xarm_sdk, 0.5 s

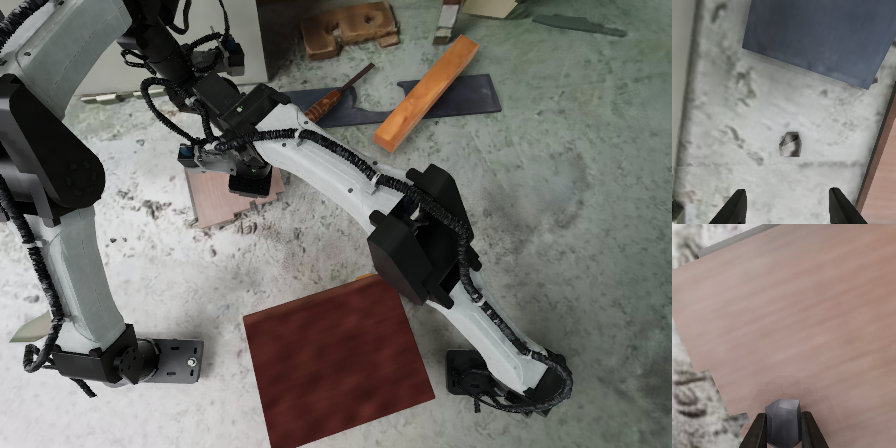R 322 160 42, -3 37 -93, 100 0 -3, 21. L 485 254 71, 5 -9 -99, -90 -44 -1, 49. Camera 94 -28 597, 27 2 -96, 3 -100 -1
right.set_servo_cartesian([321.6, 159.7, 42.3, -178.2, -22.0, 89.4])
right.set_gripper_position(186)
left.set_servo_cartesian([485.0, 254.1, 70.6, -179.4, -5.7, -64.2])
left.set_gripper_position(448)

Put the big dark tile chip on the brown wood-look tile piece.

right.set_servo_cartesian([327.2, 165.6, 36.9, -179.1, -23.5, 89.3])
right.set_gripper_position(153)
left.set_servo_cartesian([485.2, 251.1, 55.9, -180.7, -4.4, -63.5])
left.set_gripper_position(443)
